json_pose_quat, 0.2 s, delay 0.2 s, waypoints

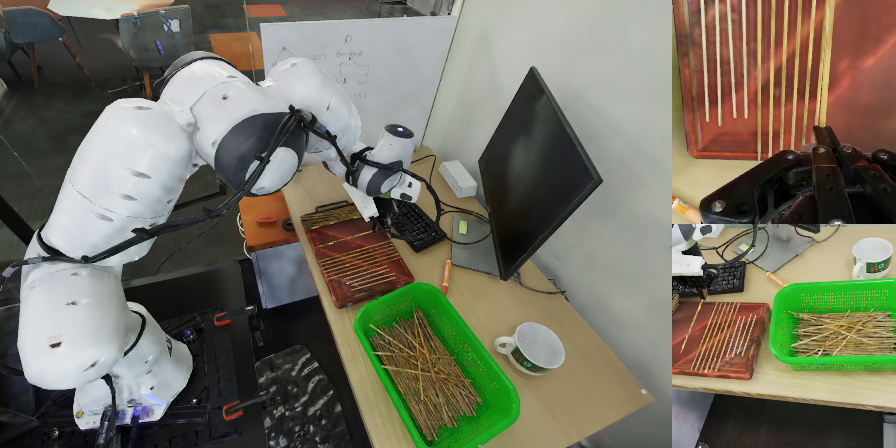R 612 244 141, -1 2 -100, -9 100 2, 3. Camera 249 -327 875, 25 62 -74, 95 -31 6
{"arm": {"position": [0.612, 0.244, 0.141], "rotation": [0.002, 0.043, -0.999, -0.010], "gripper": 0.003}}

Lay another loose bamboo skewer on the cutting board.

{"arm": {"position": [0.627, 0.270, 0.082], "rotation": [0.001, 0.030, -1.000, 0.001], "gripper": 0.000}}
